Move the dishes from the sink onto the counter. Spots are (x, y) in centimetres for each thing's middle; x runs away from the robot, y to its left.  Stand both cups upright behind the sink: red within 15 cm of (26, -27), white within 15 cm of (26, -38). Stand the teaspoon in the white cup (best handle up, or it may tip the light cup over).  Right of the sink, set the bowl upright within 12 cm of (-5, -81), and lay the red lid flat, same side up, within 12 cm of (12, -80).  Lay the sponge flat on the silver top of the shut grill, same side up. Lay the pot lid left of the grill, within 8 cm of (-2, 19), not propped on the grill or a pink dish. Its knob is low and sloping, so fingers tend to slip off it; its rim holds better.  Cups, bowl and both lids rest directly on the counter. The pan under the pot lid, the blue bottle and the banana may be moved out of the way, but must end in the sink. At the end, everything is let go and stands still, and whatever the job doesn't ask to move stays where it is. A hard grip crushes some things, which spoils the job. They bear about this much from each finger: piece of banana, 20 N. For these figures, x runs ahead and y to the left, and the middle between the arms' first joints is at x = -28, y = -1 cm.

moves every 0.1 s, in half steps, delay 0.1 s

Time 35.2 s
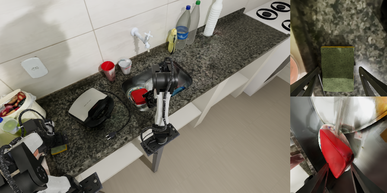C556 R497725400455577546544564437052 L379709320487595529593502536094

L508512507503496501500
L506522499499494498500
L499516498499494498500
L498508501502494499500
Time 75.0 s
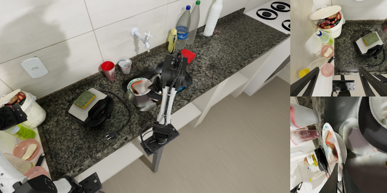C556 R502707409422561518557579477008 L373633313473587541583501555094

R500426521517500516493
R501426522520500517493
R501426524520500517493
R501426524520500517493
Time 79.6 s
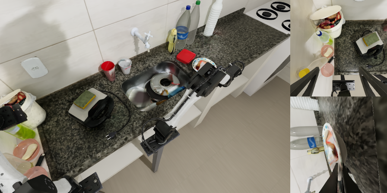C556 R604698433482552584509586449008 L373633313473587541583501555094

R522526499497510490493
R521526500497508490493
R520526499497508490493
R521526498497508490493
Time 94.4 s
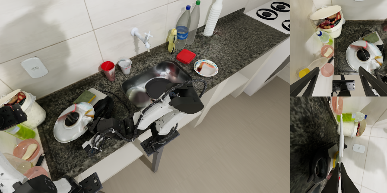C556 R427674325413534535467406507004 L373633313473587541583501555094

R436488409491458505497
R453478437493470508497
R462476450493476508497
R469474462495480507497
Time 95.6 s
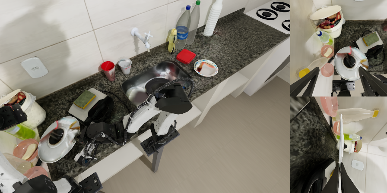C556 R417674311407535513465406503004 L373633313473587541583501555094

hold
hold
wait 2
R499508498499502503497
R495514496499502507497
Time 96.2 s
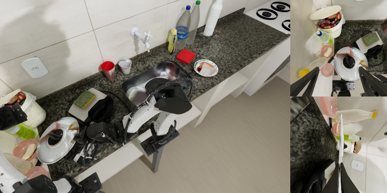C556 R417673311407534512466406503004 L373633313473587541583501555094

R497526495499502507497
R504538498
R512552505
R512558510
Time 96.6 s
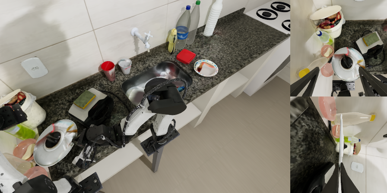C556 R415676308405531510469405504004 L373633313473587541583501555094

R513560511
R513560511500504500497
R515554510500504500497
R515548510501504497497
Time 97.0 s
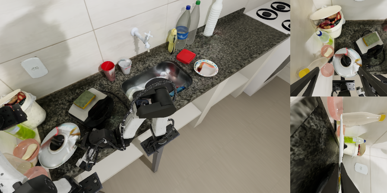C556 R415685308406532510468405503004 L373633313473587541583501555094

R515540512
R515538512501504497497
R518534513502504495497
R520530512502504495497
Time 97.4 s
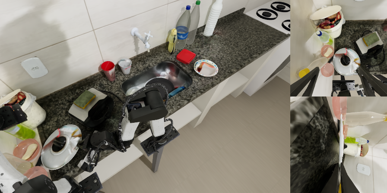C556 R415690308406533510468405503004 L373633313473587541583501555094

R520522512502504495497
R520522512502504495497
R520524512502504495497
R520524512502504495497
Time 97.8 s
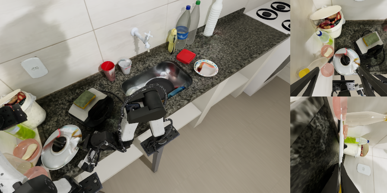C556 R415690308406532510468405503004 L373633313473587541583501555094

R520526512502504492497
R520524512502504492497
R517520511502504492497
R512516510502504495497
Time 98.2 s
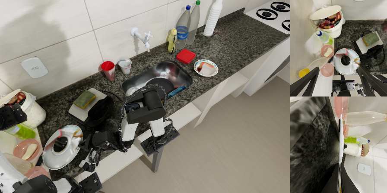C556 R416691309406532510468405503004 L373633313473587541583501555094

R509516509502504495497
R508514507502504495497
R506512506502502495497
R502508504
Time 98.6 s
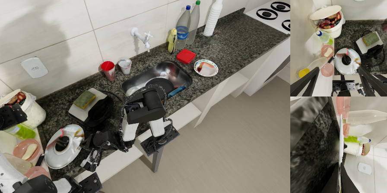C556 R417693310406533511467406503004 L373633313473587541583501555094

hold
hold
R499502503499502498517
R498502501499502498517
R500502500499502498513
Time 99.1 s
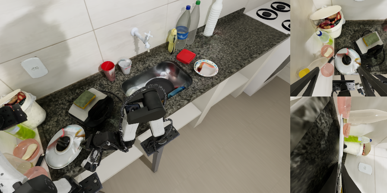C556 R417693310407534512466406503013 L373633313473587541583501555094

hold
hold
R498498496
R496496497
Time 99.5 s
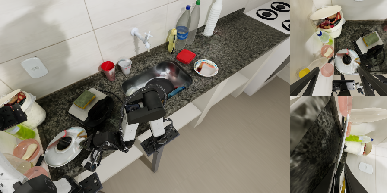C556 R418694310407535513465406503020 L373633313473587541583501555094

R496494497
R503528496499498485500
R509560495497498468500
R509574495495498460500
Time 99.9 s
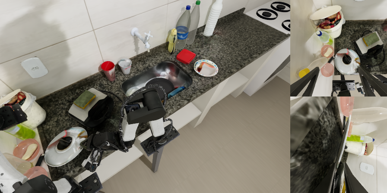C556 R418696310409538513462408504020 L373633313473587541583501555094

R509578495495496455500
R505572497495496460500
R503562496493498465500
R516548501493500474500
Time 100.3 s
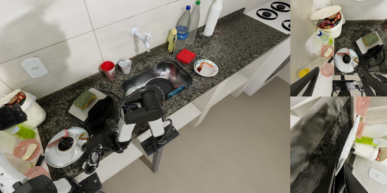C556 R418704309416553513447415504020 L373633313473587541583501555094

R529536503494500480500
R552526504497502481500
R571520506499502480500
R576500512500508482500
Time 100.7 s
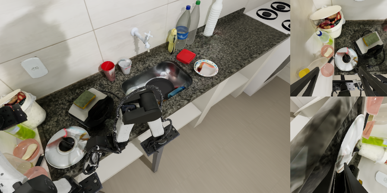C556 R421708310422560514440420507020 L373633313473587541583501555094

R573486514502512483500
R562468519504518486500
R560460527506522486500
R550446526503524489500
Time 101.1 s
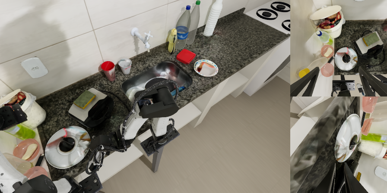C556 R428701310423562517439421511020 L373633313473587541583501555094

R538432521503524494500
R525432514501518497500
R523446513502516499500
R521472514503512494500
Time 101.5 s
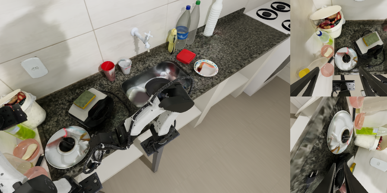C556 R431688311423560523443420518020 L373633313473587541583501555094

R517488511503508494500
R514494509503504494500
R511494508
R507492505
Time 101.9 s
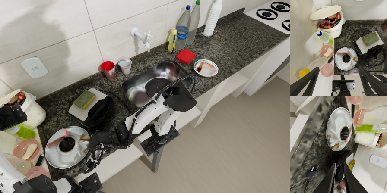C556 R433686312426562526441421519020 L373633313473587541583501555094

R505490504
R502490504
R502490504
R501492502
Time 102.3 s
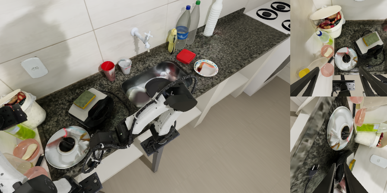C556 R433686312426562526441422519020 L373633313473587541583501555094

R501496502
hold
hold
hold
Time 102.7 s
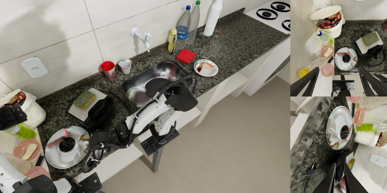C556 R433685312426562527441421519020 L373633313473587541583501555094

hold
hold
hold
hold
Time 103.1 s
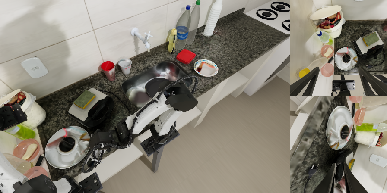C556 R433685312426562527441422519020 L373633313473587541583501555094

hold
hold
hold
hold
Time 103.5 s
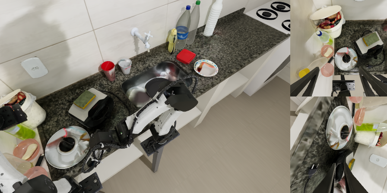C556 R433685312426562527441422519020 L373633313473587541583501555094

hold
hold
hold
hold
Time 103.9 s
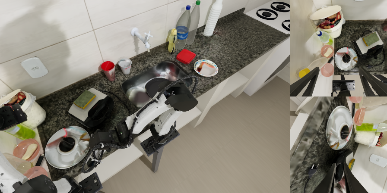C556 R433685312426562527441422519020 L373633313473587541583501555094

done
